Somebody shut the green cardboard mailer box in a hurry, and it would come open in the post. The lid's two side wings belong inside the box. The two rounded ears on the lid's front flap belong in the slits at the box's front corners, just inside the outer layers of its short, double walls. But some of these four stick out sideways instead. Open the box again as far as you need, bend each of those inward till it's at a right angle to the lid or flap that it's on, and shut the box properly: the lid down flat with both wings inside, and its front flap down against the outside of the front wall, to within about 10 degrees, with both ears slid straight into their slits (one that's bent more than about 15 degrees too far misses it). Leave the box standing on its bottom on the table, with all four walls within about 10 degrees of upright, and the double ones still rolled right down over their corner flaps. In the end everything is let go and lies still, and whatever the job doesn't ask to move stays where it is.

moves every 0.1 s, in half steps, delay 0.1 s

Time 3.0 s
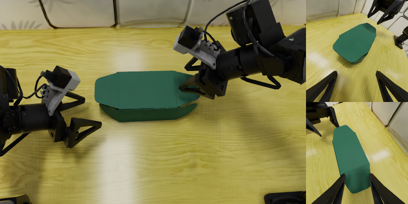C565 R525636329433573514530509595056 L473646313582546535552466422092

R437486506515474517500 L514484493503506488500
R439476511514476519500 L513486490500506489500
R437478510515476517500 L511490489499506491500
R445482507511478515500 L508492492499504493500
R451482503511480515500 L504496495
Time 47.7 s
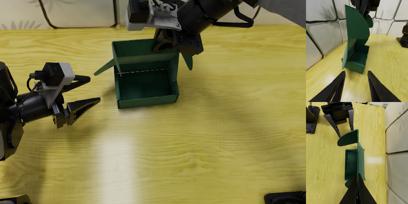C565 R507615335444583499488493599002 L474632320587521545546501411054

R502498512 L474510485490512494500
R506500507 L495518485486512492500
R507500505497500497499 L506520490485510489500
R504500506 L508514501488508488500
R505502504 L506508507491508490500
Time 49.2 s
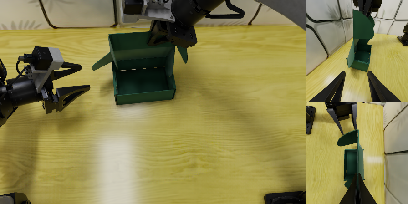C565 R506616339445584499489494599002 L469633327588522543544500410054

L505506493494504493500
L503504493496504494500
L503502493497504497500
L502500494
L502502496
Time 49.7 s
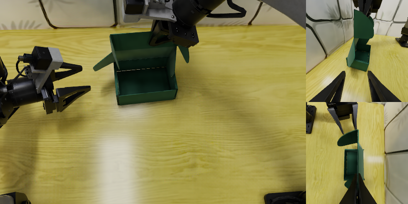C565 R506616339446584498488495599002 L470633327589520541542497409054

L502504496
L499504497
L499504497
L501504498
hold
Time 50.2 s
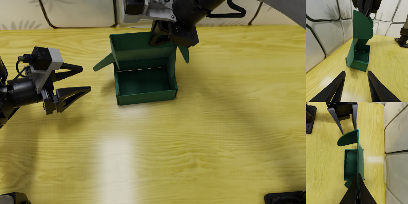C565 R506616339446584498488495599002 L470633327589520540542496409054

hold
hold
R500498506
R498498514
R499498517 L522498520
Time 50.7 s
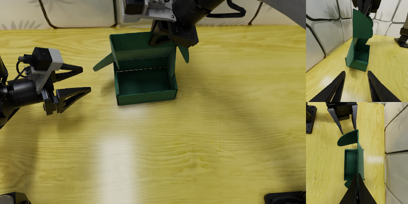C565 R506616339446584498488495599002 L470633326589520540542496409054

R499498517 L547494537
R502498510 L544494540
R500498504 L535492530506492502500
L531492515508488501500
L520494510508486501500
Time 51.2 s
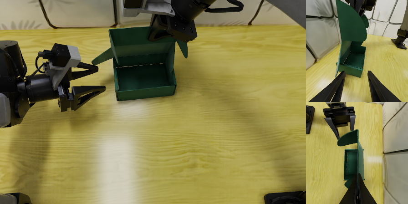C565 R506616342446584498488495599002 L479634328592520535537494407054

L523500497504488502500
L520498500506486502500
L522498499506488500500
L518494499508488501500
L511488509508486501500
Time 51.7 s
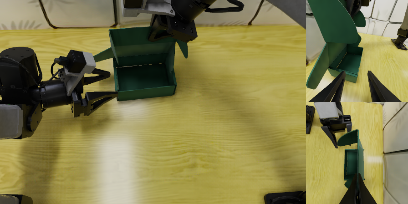C565 R506616342446584498488495599002 L486636325592521534536492407054

L508488512508486501500
L510488513509488499500
L511490511509488499500
L511490511507488499500
L509494510504488500500
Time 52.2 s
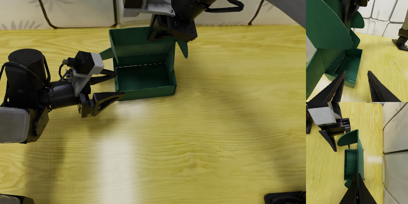C565 R506616342446584498488495599002 L489635325591521535537494407054

L502496512504488500500
L497498512504488500500
L494498510504488500500
L494498508504490500500
L494498508504490500500
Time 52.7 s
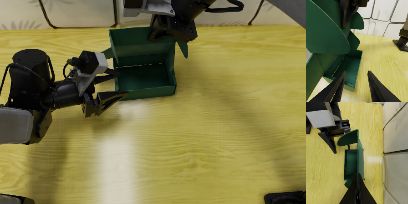C565 R506616342446584498488495599002 L491635325591521536538495407054

L494498508504490500500
L495498507504492500500
L497496507503494499500
L498496506
hold
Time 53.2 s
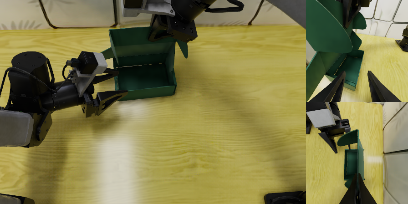C565 R506616342446584498488495599002 L490635326590520540541496409054

hold
hold
hold
hold
L473500487498498504521
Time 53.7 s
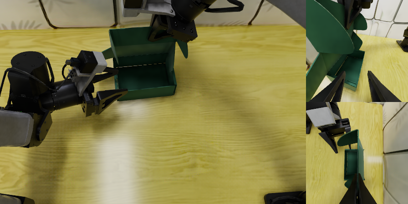C565 R506616342446584498488495599002 L490635326589520540542496409054

L445498475498496506521
L423494467497496507511
L416488463500500506500
L423496467497508503500
L427500473494512500500
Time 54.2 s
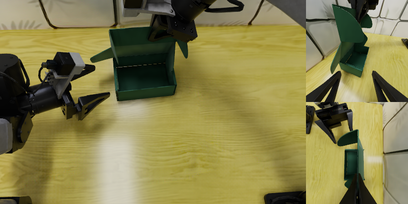C565 R506616342446584498488495599002 L477634325585523548550498413074

L445492507496516498500
L459486535500516496500
L483486551496516494500
L495482554497512492500
L502478538499510493500
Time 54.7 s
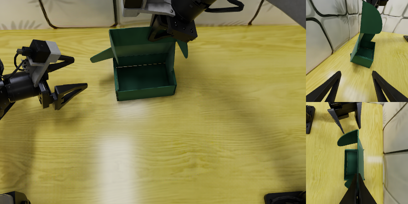C565 R506616342446584498488495599002 L466635333585526546549498413074

L516474529500510494500
L529474525499508493500
L526476520499508493500
L528476516500504494500
L525478513
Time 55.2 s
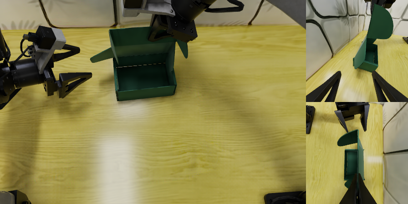C565 R506616342446584498488495599002 L469633338587525543546496411074

L531480509
L528486501
L521490496
L518490494
L515486495
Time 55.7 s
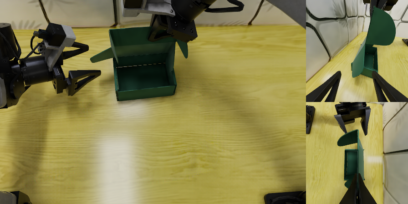C565 R506616342446584498488495599002 L474633339587524542545495411074

L518484494
L515482495
L510480496
L504476500506500500500
L500476500506500500500
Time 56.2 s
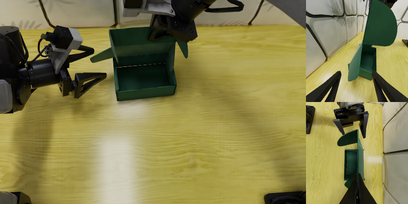C565 R506616342446584498488495599002 L477634338587525542545493411074

L501476498506502500500
L501476498506502500500
L501476498506502500500
L501480498
L501490498
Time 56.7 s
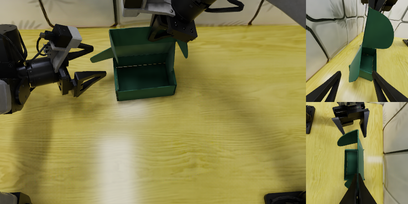C565 R506616342446584498488495599002 L477631338587524543545496411074

hold
hold
hold
L501496503
L501494503
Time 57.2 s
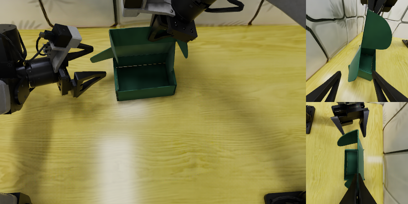C565 R506616342446584498488495599002 L477631338587525543545495411074

L502496501
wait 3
L508506482
L516512463
L522520448
L523524445
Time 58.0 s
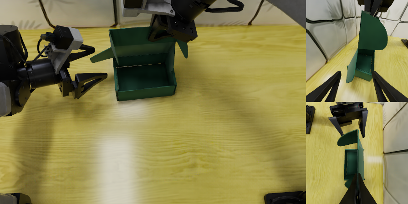C565 R506616342446584498488495599002 L478631335588524542544496410074

L526522459
L528518470501492498500
L519512486503490499500
L517506496502490501500
L514502504502488501500
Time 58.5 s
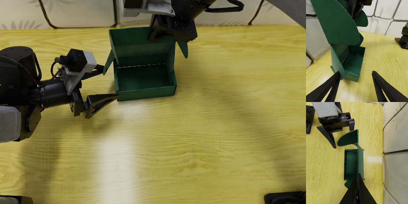C565 R506616342446584498488495599002 L485635326589524538541495409074

L517504501502490501500
L513508499500490500500
L506508502500488500500
L505508504498488499500
L507508505498490499500
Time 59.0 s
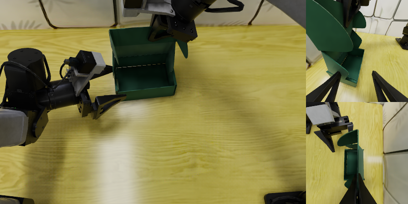C565 R506616342446584498488495599002 L489634325589524539541497409074

L508508506498490499500
L506510507497490501500
L501514507496490500500
L497514507496490500500
L495514507496490500500
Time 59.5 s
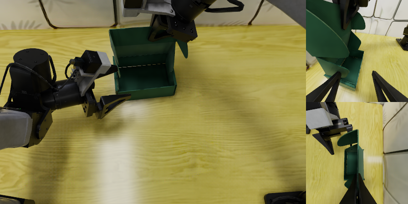C565 R506616342446584498488495599002 L491634325589523539541498409074

L493514506497490501500
L493514506497490501500
L493514506497492501500
L495514502496492500500
L497514501496496500500
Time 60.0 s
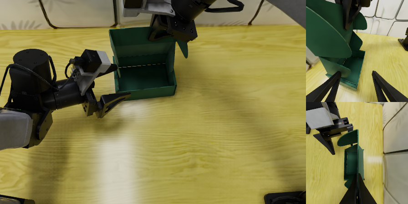C565 R506616342446584498488495599002 L491634326588523542543498410074

L498510499
L500504500
hold
hold
hold
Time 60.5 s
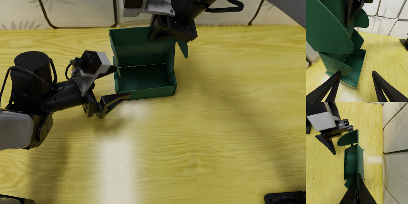C565 R506616342446584498488495599002 L490635327587524543545496411074

L480488491500500500500
L461474486500498500500
L460458481501484498500
L470446479501472498500
L483450478499464497500
L483456489493454497500
L480464500490446498500
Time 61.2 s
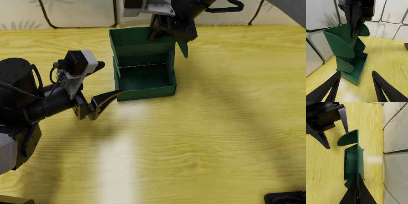C565 R506616342446584498488495599002 L486625323581519555556501417074

L476472505486442498500
L474484511486438498500
L470496515486434498500
L469500522487434501500
L465498527489434500500
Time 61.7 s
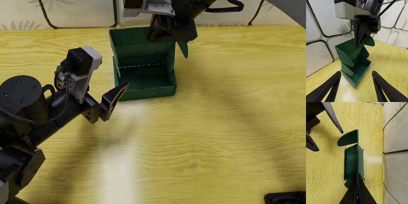C565 R506616342446584498488495599002 L487617321564518575576499435074

L471500544493448501500
L477492555498462499500
L484482554503474499500
L492468551509484495500
L495446548516490492500
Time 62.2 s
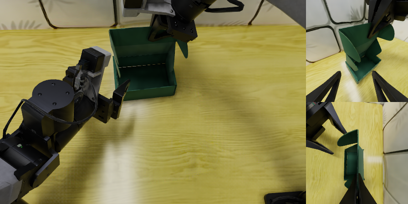C565 R506616342446584498488495599002 L486625326546530584588498453074

L498438547519492491500
L494442539517494490500
L491444531516496492500
L488446528516498492500
L489448521514500493500
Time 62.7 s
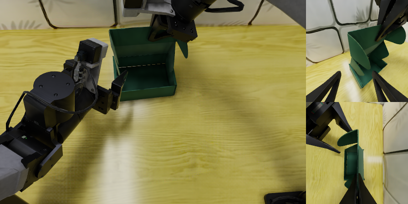C565 R506616342446584498488495599002 L484625331541528587590498457074

L491450516514502493500
L495452511513504495500
L499452508513504495500
L503452508513506495500
L503452508513504495500
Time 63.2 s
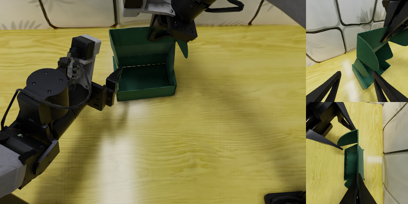C565 R506616342446584498488495599002 L482624332540527587591497459074

L503452508513504495500
L503452508515504495500
L503456508512504497500
L504464506512502498500
L504476506507502499500
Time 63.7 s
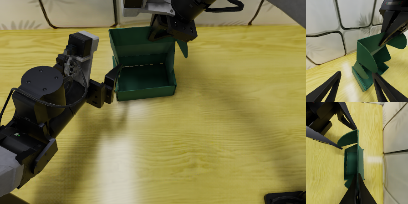C565 R506616342446584498488495599002 L482621333542524587590497457074

L500480504507500499500
L501484503
L499494502
L498508499
L498512499
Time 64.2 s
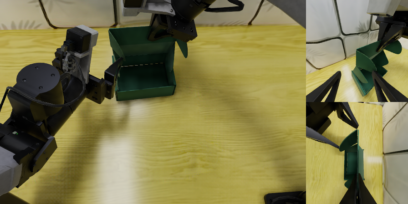C565 R505616342445584498488495599002 L482617333543519588590497456074

L498514499
L498514499
L498514499
L498514499
L498514499
L498514499
L498512499
L499510497
L499508497
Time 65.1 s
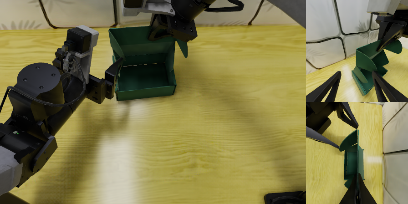C565 R506616342446584498488495599002 L482617333543520588590497456074

L499508497
L499508497
L499508497
L499506497
L501504498
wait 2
L500502485
L500502470
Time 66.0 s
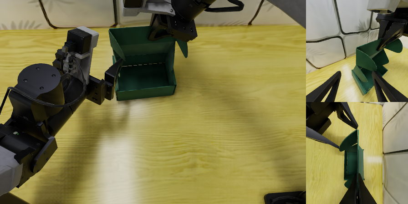C565 R506616342446584498488495599002 L482618333543521588590497456074

L506496466
L511490470
L517488485497496501500
L520492498493492501500
L514490504496492500500
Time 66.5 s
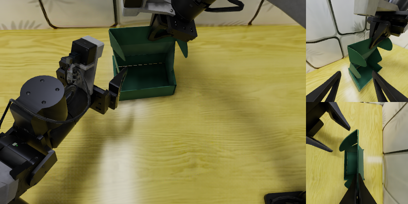C565 R506616342446584498488495599002 L485618328545520587589499454074

L505484509497492497500
L500484520498492495500
L505486528498494495500
L512486533500496496500
L512476533503496493500
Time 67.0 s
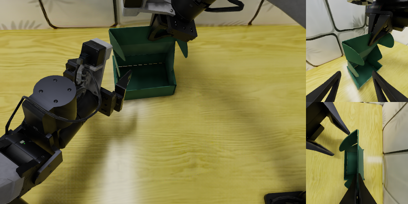C565 R506616342446584498488495599002 L487621328543525587589500455074

L510462532508496490500
L510454532510496487500
L512454533512496488500
L512456533510496487500
L511458531509498489500
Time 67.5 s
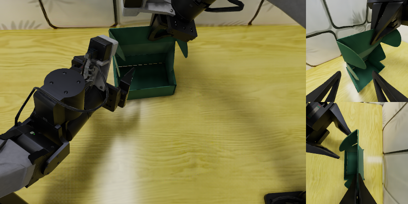C565 R506616342446584498488495599002 L489623332542527586590501456074

L507454525509498489500
L507454520509498489500
L506456516509498489500
L506458516509498489500
L507460514509498489500
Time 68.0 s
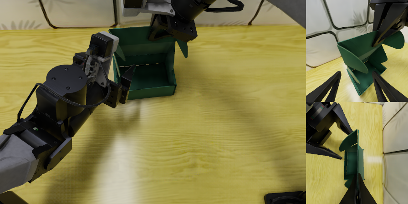C565 R506616342446584498488495599002 L489622333542526587590501456074

L505464513506500490500
L503480508503500493500
L500492504
hold
L503504499
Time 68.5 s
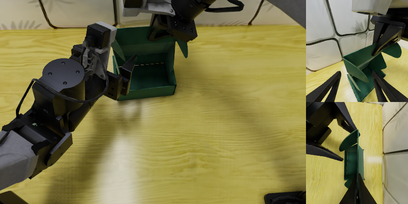C565 R506616342446584498488495599002 L489617335542521588591498458074

L503504499
L503502499
hold
hold
hold
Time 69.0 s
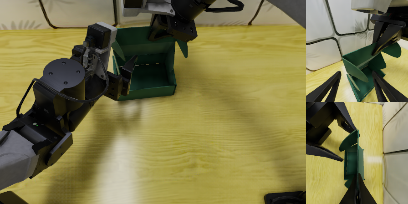C565 R506616342446584498488495599002 L490618335542521588590498457074

hold
L489500500
L476500501
L468500498
L470500489
L481504483
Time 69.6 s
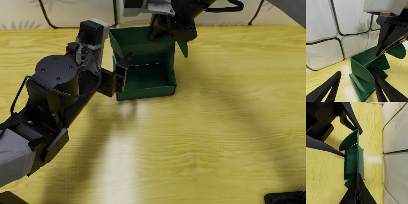C565 R506616342446584498488495599002 L486617337542520589591496458074

L482514481
L481528477494502508500
L480534476494502508500
L478536475492502510500
L478536475492502510500
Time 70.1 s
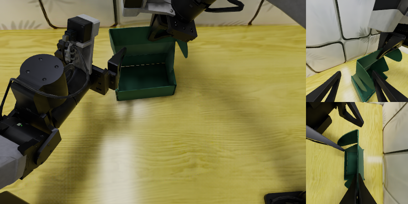C565 R506616342446584498488495599002 L483613336542516589591495458074

L481536477492502510500
L485540479492502510500
L491542481491502511500
L493542482491502511500
L494540482491502511500
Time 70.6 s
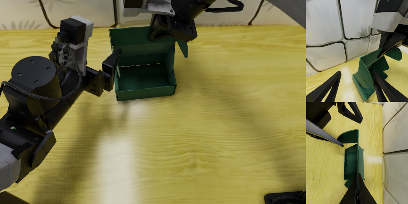C565 R506616342446584498488495599002 L481613335542516589591495458074

L494538484492502510500
L494538484492502510500
L495532487492502508500
L495520491495500507500
L497508497
